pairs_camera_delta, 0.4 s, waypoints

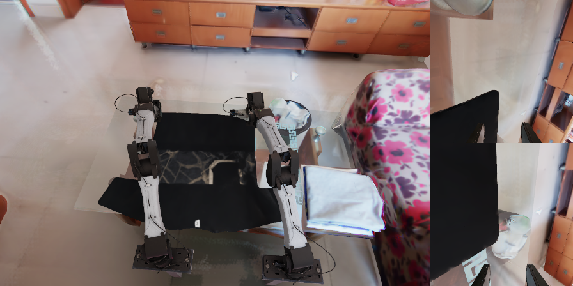R 188 -136 1194, 8 -14 99, 11 -98 -14, 35. L -284 -157 1215, 2 -12 99, -5 -99 -12, 35. Camera 975, 0 -56 -83

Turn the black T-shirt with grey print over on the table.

R: position x=-1 y=+11 z=-44 rotation rx=+1.4 ry=-2.2 rz=+0.0 grip=+1 | L: position x=-1 y=+11 z=-42 rotation rx=+1.5 ry=+0.6 rz=+1.8 grip=+1
